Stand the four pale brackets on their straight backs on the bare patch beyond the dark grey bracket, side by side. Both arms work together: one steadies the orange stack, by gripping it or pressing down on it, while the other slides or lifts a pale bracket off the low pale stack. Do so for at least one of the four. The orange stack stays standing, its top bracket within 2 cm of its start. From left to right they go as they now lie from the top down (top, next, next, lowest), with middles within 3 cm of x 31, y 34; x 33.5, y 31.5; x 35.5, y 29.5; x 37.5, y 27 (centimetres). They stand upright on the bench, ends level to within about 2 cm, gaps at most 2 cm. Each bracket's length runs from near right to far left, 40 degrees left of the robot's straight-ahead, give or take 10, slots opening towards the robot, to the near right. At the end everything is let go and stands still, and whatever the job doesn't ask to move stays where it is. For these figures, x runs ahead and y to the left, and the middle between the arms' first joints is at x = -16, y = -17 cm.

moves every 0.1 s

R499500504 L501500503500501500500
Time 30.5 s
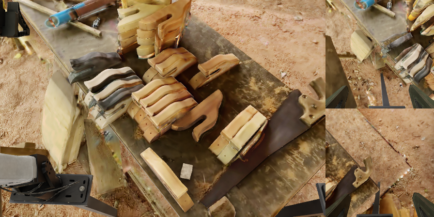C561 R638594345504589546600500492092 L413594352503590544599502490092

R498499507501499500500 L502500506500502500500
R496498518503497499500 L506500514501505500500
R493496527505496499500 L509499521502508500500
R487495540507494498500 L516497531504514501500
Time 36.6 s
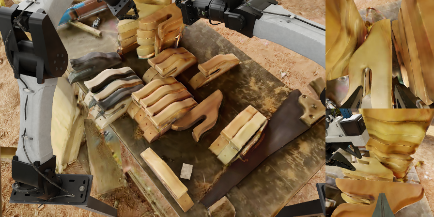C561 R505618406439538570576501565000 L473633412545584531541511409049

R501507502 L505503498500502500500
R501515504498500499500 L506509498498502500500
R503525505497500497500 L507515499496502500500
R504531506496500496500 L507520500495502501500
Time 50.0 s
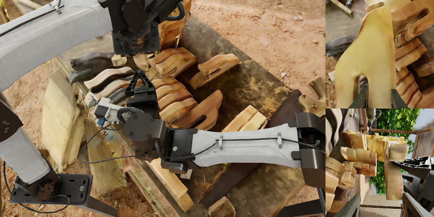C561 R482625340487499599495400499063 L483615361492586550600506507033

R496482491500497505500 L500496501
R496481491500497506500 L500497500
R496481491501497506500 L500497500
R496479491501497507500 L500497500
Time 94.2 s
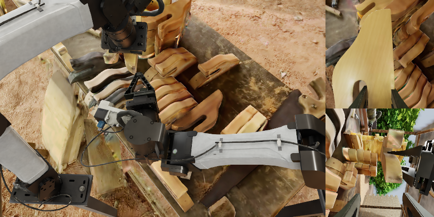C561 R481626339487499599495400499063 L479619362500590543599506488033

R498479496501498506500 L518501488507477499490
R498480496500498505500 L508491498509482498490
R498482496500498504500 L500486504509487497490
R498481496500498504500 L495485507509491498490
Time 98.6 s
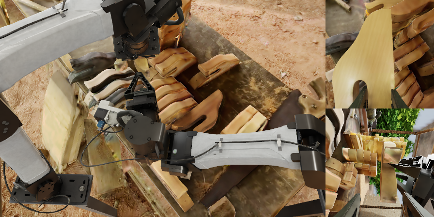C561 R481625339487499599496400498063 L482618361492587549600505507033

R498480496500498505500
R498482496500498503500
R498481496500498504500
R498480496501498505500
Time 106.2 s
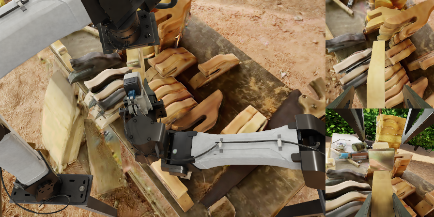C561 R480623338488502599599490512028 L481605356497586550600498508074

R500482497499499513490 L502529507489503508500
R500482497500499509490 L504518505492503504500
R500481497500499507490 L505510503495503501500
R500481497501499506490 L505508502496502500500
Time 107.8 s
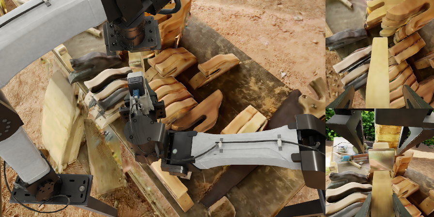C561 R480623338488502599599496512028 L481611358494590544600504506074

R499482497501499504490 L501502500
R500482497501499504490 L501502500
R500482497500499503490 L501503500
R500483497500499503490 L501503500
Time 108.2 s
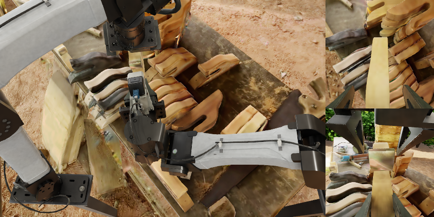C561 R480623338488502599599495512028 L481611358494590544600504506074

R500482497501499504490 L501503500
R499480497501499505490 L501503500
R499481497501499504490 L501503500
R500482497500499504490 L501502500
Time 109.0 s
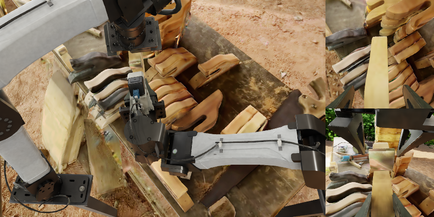C561 R480623338488502599599496512028 L482612358494590543600504506074

R499482497501499504490
R500482497501499504490
R500483497500499503490
R500483497500499503490
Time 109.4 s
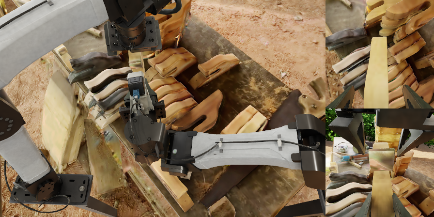C561 R480623338488502599599496512028 L482612358494590543600504506074

R499482497501499504490
R499481497501499505490
R499481497501499504490
R499482497500499504490
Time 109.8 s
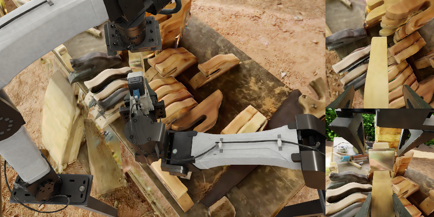C561 R480623338488502599599496512028 L482612358494590543600504506074

R500482497500499504490
R499482496501499504490
R499480497501499505490
R500481497501499505490
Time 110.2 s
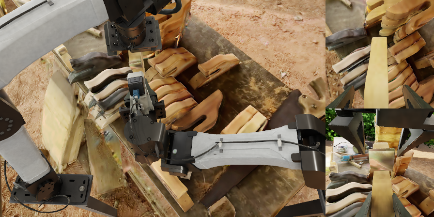C561 R480623338488502599599496512028 L482612358494590543600504506074

R500482497501499504490
R499482497501499504490
R500483497500499503490
R499483496500499503490
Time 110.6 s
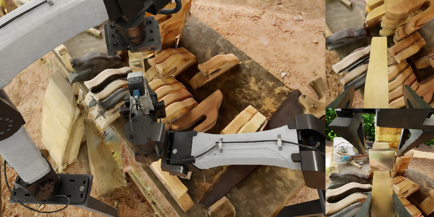C561 R480623338488502599599496512028 L482612358494590543600504506074

R499482497501499503490
R499480497501499505490
R499481497501499505490
R499482497501499504490
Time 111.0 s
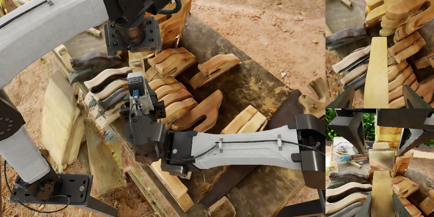C561 R480623338488502599599496512028 L482612358494590543600504506074

R500482497501499504490
R499482496501499504490
R500483497500499503490
R500483497500499503490
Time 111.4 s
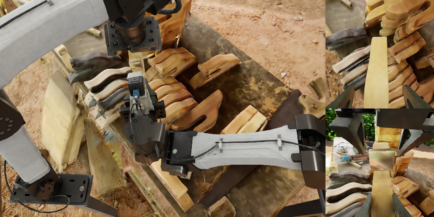C561 R480623338488502599599496512028 L482612358494590543600504506074

R499482497501499504490
R499481497501499505490
R500481497501499504490
R500482497500499504490
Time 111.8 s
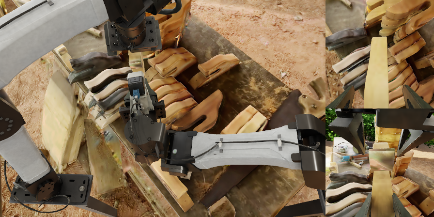C561 R480623338488502599599496512028 L482612358494590543600504506074

R500483497500499504490
R499482497501499504490
R500481497501499505490
R499481497501499504490
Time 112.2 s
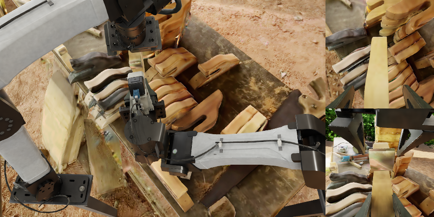C561 R480623338488502599599497512028 L482612358494590543600504506074

R500483497500499503490
R500482497501499503490
R499482497501499504490
R499482497501499504490
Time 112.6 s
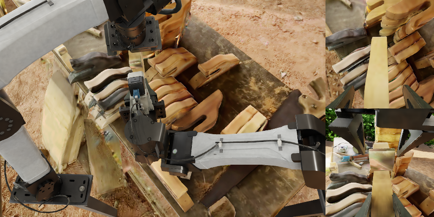C561 R480623338488502599599497512028 L482612358494590543600504506074

R500483497500499503490
R500483497500499503490
R499482497501499504490
R499480497501499505490
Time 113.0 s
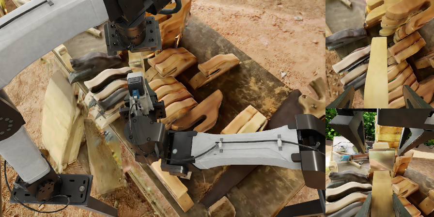C561 R480623338488502599599496512028 L482612358494590543600504506074

R499481497501499504490
R499482497501499504490
R500482497501499504490
R499482496500499504490 L500500500500500500460
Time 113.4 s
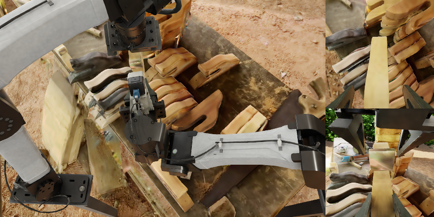C561 R480623338488502599599496512028 L482612358494590543600504506064

R500483497500499503490 L500500500500500500460
R500482497501499504490 L500500500501500500460
R499480497501499505490 L500500500500500500465
R499481496501498505490 L500500499500500500471
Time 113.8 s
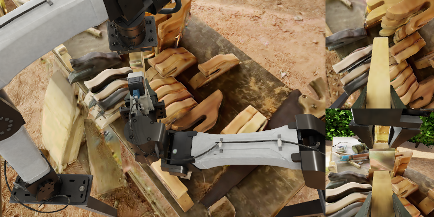C561 R480623338489502599599496511028 L482611358494590543600504506030

R499482497501498504490 L500501499500500501471
R499482497501499504490 L500501499500500501471
R499483496500499503523
R499483496500498503523
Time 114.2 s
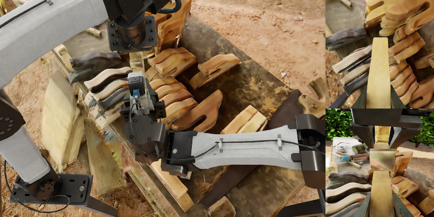C561 R480623338489502599599496511040 L482612358494590542600504506029

R499482496501498504518
R499481496501498505500
R499483496501499503500 L500498500
R499485496 L500498500
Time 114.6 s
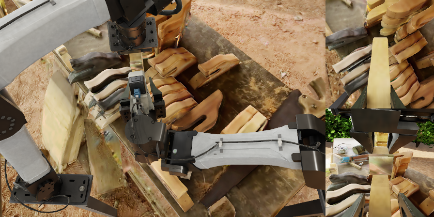C561 R480622338489501599599498511049 L482612358493591542600505506029

R499485496500499502513 L498496508
R499485497500499502513 L497494516
R499484497500498503507 L496491524
R499483496501498504500 L494489529
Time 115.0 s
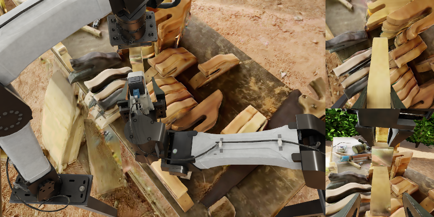C561 R480622338489502599599496511062 L481611363492590542600505507029

R499483496501499504500 L477490524501498499490
R499484496500499503500 L461491518502497499490
R499485496 L444492509502494499490
R499484497500498503500 L432491498503493500490
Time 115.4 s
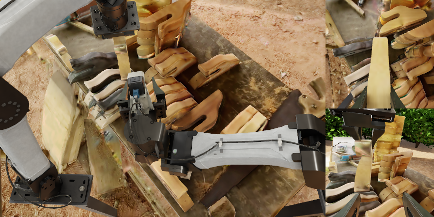C561 R480623338489502599599495511063 L467612370488591541599506515029

R499482497501498504500 L427488497504491499490
R499482496501499504500 L425490501505490499490
R499483496502499495500 L424498516506488500490
R499484496502499487500 L423506526506487501490
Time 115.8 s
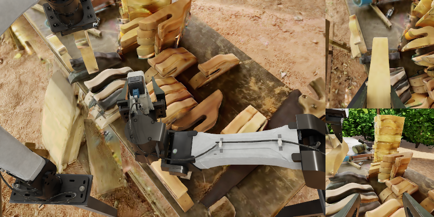C561 R480622338489502599599493511063 L440610375482588544595504532029

R499484497505498467500 L432512538506487502490
R499484497507498451500 L441515543505487502490
R499483496509498437500 L455521551504489502490
R499483497510498430500 L463524556504489502490
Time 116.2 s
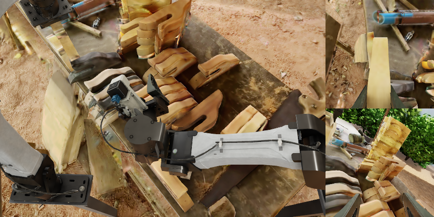C561 R480623338489500599585448510063 L420617391473585545588503548029

R499483497510498426500 L469516558507489502490
R499483496511498424500 L470509557509488503490
R499483496510498431500 L477510540505490503490
R499483497509498438500 L484515525501492502490
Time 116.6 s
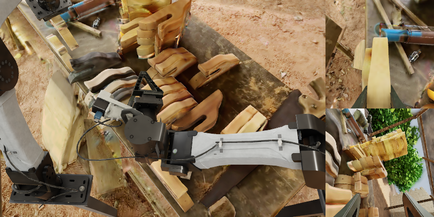C561 R481624338487499599535407504063 L412624406468583545584503555029

R499484497506499458500 L491524512496495502490
R499484496504499476500 L495531507494496501490
R499484496502499489500 L496536504492496501490
R499484496501498496500 L497536503491497501490
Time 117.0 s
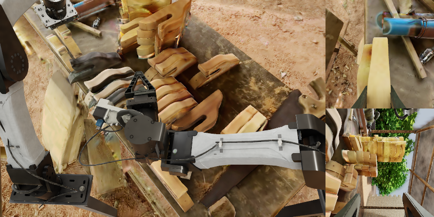C561 R481625338486499599499400499063 L411639409466588534582511556029

R499484497 L497525503494497501490
R499483496 L497514504498497501490
R499483496 L497501505501497501490
R499483497 L497495505503497501490
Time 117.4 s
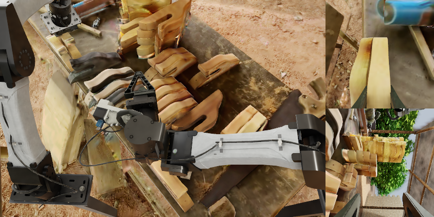C561 R481625338486499599498400499063 L411646409465590528582515555029

R499483496 L497493505503498501490
R499483496 L497494504503498501490
R499483497 L497494504503498501490
R499483496 L497494504503498501490
R499483496 L497494504503498501490
R499483497 L497494504503498501490
R499483496 L497495504503498501490
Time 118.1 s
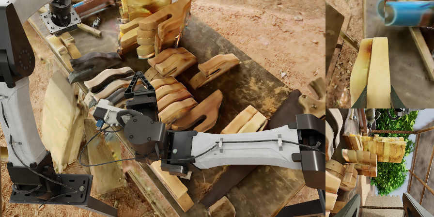C561 R481625338486499599498400499063 L411646409465589528582515556029

R499483496 L498495504502498501490
R499483497 L498496502
R499483496 L499497502
R499483496 L499501499
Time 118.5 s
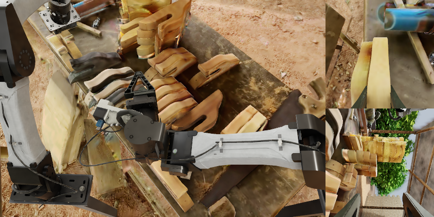C561 R481625338486499599498400499063 L411644410464588529581514557029

R499483497
R499483496 L500502499
R499483496 L499502499
R499483497 L500502499
R499483497 L499502499
R499483496 L499502499
R499483496 L500502499
R499483497 L499502499
R499483497 L499502499
R499483496 L499502499
R499483496 L499502499
R499483497 L499502499
R499483497 L499504499
R499483496 L499505499
R499483496 L499511500498500500490
R499483496 L499515501497500500490
R499483496 L499519501496500500490
R499483497 L499519502496500499490
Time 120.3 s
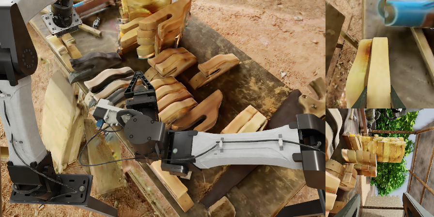C561 R481624338486499599498400499063 L410649410464589526581517556029

R500485497 L499513502
R500490498 L499508502
R499496498 L500503502
R499498499 L500502502
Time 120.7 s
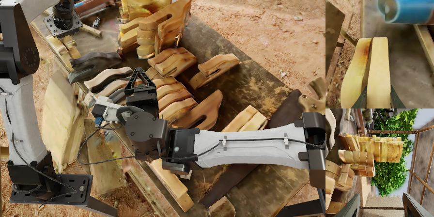C561 R481621338486499599500400499063 L410651410463590524581518556029

R499499499 L500502502
R499499499 L501502502
R499499499 L501502502500500499514
R499499498 L501502502500500499506
R499499498 L500502501
L500505499
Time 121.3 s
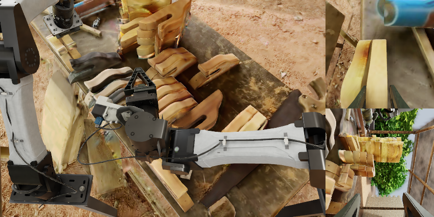C561 R481621338486499599500400499063 L410650411463589526581517557035

L501506498
L501506499
L501506498
L502494500500500500500
L503483500
L504468502501500501500
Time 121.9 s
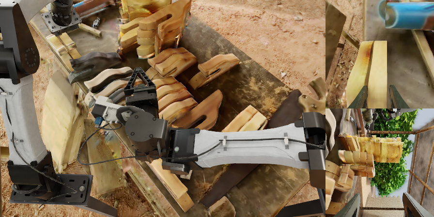C561 R481621338485499599500400499063 L410646411462589525580518557035

L506459504503501501500
L506455504505502503500
L508455502505503504500
L516466500504509503513
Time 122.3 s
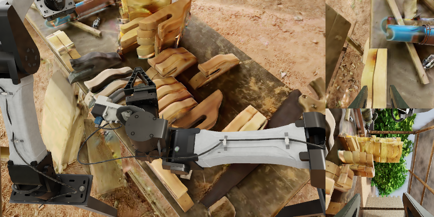C561 R481620338485498599500400498063 L410632412459587529580518558038

L522475501504514502513
L533485499502523501507
L542491494500531500500
L551496492498538499500
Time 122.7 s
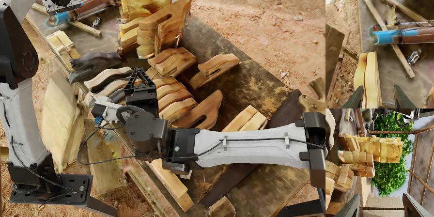C561 R481620338485498599500400498063 L418628414464583542589516543047

L556500491496542498500
L558503491496544498500
L559504490496545498500
L560503489496546499500
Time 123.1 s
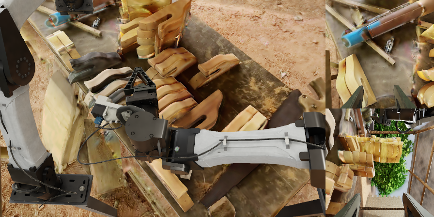C561 R481620338485498599500400498063 L433629413483584551599516507047

L561502489497547498500
L561501490499547498500
L562500489499547497500
L562500487499547497500
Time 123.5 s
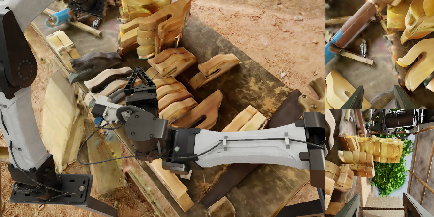C561 R481620338485498599500400498063 L447630412504585552593515468047

L564500489499547497500
L565500491500548496500
L565503493500548496500
L562510491499546496500
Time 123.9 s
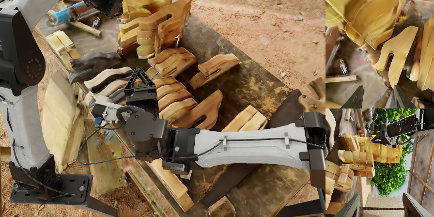C561 R481620338485499599500400498063 L460628410523585548576515437047

L558511491499543496500
L549511492499535496500
L540511494499529496500
L528519496497520497500
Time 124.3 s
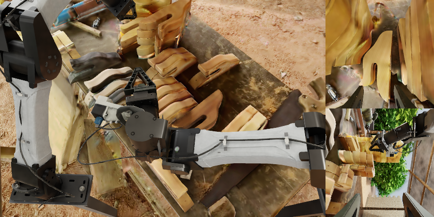C561 R481621338485499599500400498063 L472632410538586535551513415047

L519528499496513498500
L514534500495508499500
L512536501494506500500
L511527501495505499500
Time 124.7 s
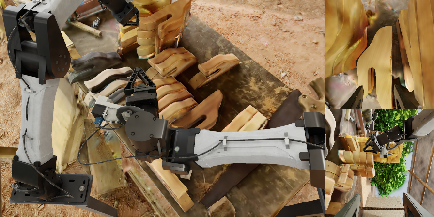C561 R481621338485499599500400498063 L473641412537588530547510413047

L510520499496505499500
L509511496497505499500
L509506495499505498500
L509505495499505498500
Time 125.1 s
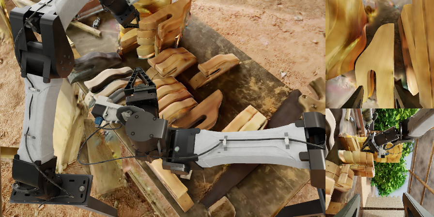C561 R481621338485499599500400498063 L473643413537588529547509412047

L509506494498505498500
L508507493498505498500
L508506493498504498500
L508507493498504498500
L509507493498504498500
L508507493498504498500
L508507492497504498500
L508507492497504498500
L508507493498504498500
L508507492498504498500
L508507492497504498500
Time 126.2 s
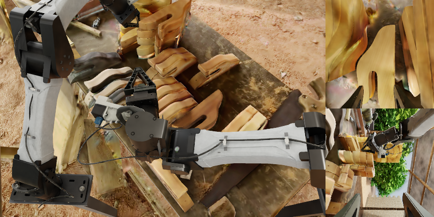C561 R481621338485499599500400498063 L473643414537588530547510412047

L508508491497504498500
L508507491497504498500
L508508491497504498500
L508508491497504498500
L508508491497504498500
L508508491497504498500
L508508491497504498500
L508506492497504498500
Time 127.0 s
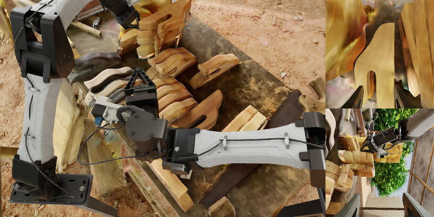C561 R481621338485499599500400498063 L473645413537588529547509412047

L508502493498504498500
L507501495499503499500
L505501496499503499500
L504501496
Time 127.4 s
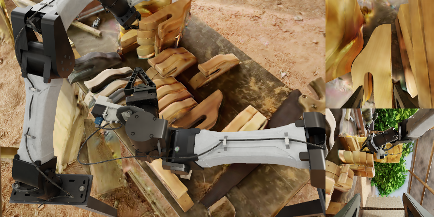C561 R481621338485499599500400498063 L474645412538588528545509411047

L503501497
L503501497
L505504493
L507506490497501499500
